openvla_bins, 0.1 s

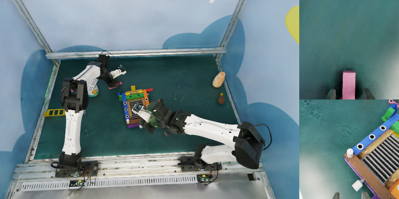R -39 105 873, -64 9 76, 46 -75 48, 24. L -208 -106 1164, 40 27 87, 52 72 -46, 32. Camera 946, 0 -54 -84

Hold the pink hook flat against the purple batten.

128 128 128 128 128 128 65 128 128 128 129 128 128 90
